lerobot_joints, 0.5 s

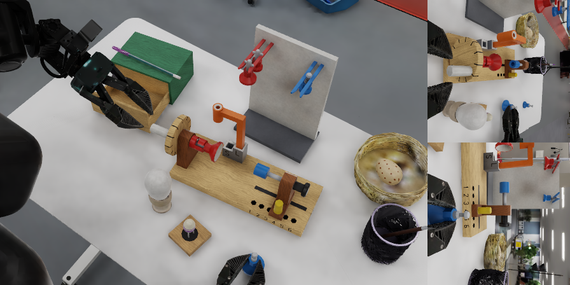R joints 1 -40 64 -87 -20 -39 -52, 372 -160 42, 99 8 -10, 8 -100 -1, 19. L joints -57 63 -79 -82 47 -7 -53, 468 184 137, 11 -84 -53, -99 -14 1, 35. Camera 18 -325 967, 47 34 -81, 59 -81 0
{"right_j1.pos": 1.5, "right_j2.pos": -40.2, "right_j3.pos": 63.7, "right_j4.pos": -86.6, "right_j5.pos": -20.1, "right_j6.pos": -39.3, "right_j7.pos": -52.0, "right_grip.pos": 20, "left_j1.pos": -57.5, "left_j2.pos": 63.2, "left_j3.pos": -79.4, "left_j4.pos": -82.0, "left_j5.pos": 47.2, "left_j6.pos": -7.2, "left_j7.pos": -53.1, "left_grip.pos": 37}

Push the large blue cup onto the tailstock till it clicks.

{"right_j1.pos": 1.8, "right_j2.pos": -42.4, "right_j3.pos": 63.6, "right_j4.pos": -91.1, "right_j5.pos": -20.0, "right_j6.pos": -37.2, "right_j7.pos": -53.1, "right_grip.pos": 0, "left_j1.pos": -57.5, "left_j2.pos": 63.2, "left_j3.pos": -79.4, "left_j4.pos": -82.0, "left_j5.pos": 47.2, "left_j6.pos": -7.2, "left_j7.pos": -53.1, "left_grip.pos": 38}
